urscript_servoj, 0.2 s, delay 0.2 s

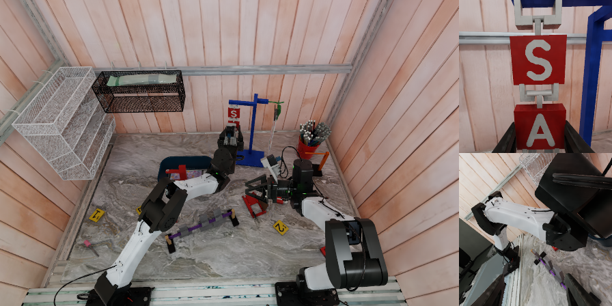R joints 2 83 38 21 -83 14, 286 -128 220, 8 100 -5, 78 -10 -62, 61. L joints -42 146 109 56 -31 9, 561 -87 237, 95 -16 26, -17 -99 1, 45. Camera -114 -51 893, 64 -2 -77, -3 -100 0
servoj([0.0344, 1.4505, 0.6631, 0.3718, -1.4468, 0.2500]) # right
rq_move(83) # right
servoj([-0.7411, 2.5538, 1.8951, 0.9732, -0.5452, 0.1589]) # left
rq_move(128) # left

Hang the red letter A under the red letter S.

rq_move(82) # right
servoj([-0.7346, 2.5572, 1.9043, 0.9657, -0.5286, 0.1608]) # left
rq_move(142) # left
